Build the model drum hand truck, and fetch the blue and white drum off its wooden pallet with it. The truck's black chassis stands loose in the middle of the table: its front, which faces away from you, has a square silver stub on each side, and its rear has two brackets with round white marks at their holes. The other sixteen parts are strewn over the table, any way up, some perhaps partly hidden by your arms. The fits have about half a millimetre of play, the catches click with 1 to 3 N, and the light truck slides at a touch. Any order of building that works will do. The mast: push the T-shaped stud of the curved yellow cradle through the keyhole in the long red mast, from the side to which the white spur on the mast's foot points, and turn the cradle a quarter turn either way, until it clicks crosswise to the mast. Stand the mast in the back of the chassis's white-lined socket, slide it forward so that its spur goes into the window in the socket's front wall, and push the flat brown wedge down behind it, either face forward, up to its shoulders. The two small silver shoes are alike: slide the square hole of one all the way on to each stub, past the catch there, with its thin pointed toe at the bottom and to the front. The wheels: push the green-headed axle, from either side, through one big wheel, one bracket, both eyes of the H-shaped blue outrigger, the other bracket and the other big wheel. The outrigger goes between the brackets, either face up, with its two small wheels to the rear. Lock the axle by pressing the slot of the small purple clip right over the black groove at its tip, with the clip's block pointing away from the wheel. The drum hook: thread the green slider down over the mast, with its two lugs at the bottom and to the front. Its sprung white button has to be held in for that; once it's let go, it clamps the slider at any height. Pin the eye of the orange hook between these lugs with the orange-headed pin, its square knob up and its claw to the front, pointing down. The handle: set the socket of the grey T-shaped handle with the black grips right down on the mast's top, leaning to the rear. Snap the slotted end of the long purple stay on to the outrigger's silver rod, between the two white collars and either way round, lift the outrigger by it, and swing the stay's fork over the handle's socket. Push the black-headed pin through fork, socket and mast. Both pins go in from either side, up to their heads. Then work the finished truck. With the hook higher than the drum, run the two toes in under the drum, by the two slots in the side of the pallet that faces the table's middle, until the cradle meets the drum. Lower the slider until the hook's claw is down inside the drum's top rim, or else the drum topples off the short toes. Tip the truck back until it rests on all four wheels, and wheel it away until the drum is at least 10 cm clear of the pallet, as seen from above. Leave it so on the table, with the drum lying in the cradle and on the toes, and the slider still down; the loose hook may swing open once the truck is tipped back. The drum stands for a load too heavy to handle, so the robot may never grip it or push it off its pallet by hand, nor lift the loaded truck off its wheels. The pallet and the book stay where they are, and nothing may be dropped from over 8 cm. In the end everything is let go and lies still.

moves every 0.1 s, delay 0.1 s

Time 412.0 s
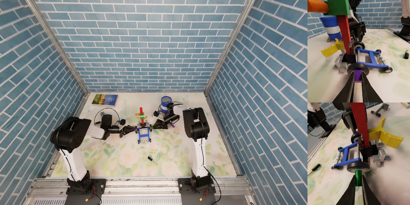C550 R499692352420553471488532594014 L461691345595527514515497401015

L500500498
L499500498
L500500498
L500500498
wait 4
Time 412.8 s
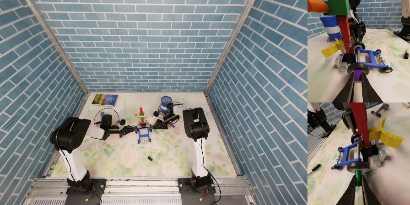C550 R499692351420553471488533594014 L461691345595527514515497401015

hold
hold
hold
hold
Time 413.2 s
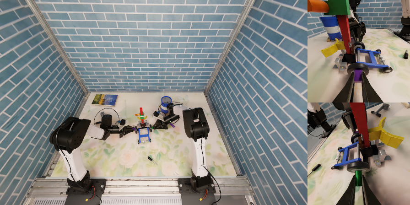C550 R499693351420553471488533594015 L461690345595527514515497401015

hold
R500500500500501500514 L500499500500501500508
hold
R501500500500500499507
R500497502 L500499502
R500496502 L500499503
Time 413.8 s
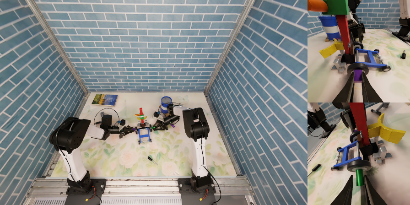C550 R500694351420553471489534593023 L461691344596527512514496401016

R500496503 L500499503
R501494503 L500499503
R503492504 L500499503
R507487505 L500499503
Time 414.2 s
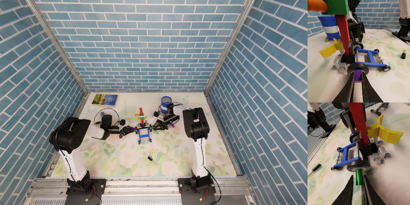C550 R500693351420553471489534593023 L461691344596527512514495401016

R511482507 L500499503
R511480507 L500499503502499500514
R510482505 L500499502502499500505
R506488500 L500499503502499500505
